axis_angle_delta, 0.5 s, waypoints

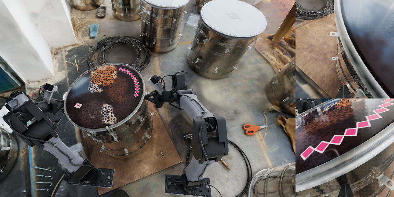R 367 -1 475, 15 88 -44, 90 -31 -31, 0. L 327 434 413, 63 -51 -58, -41 -86 31, 0. Camera -108 -26 1221, 53 2 -85, 8 -100 3

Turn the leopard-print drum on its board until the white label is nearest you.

right position: 3.3 3.7 1.1; rotation: 0.61 -0.13 0.78 8.0
left position: 6.1 1.8 -0.1; rotation: 0.48 -0.77 -0.41 3.9
